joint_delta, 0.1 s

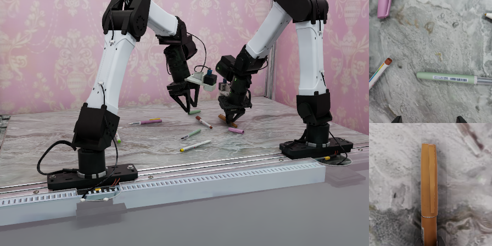R joints 21 98 46 -12 10 18, 345 -201 15, 47 0 -88, 1 -100 1, 10. L joints -44 120 100 -60 14 94, 287 -35 91, -5 -29 -96, -66 73 -18, 43. Camera -898 383 376, 91 -31 -26, -32 -95 0

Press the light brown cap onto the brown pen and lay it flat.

R497508500519503501490 L483532520478562505501
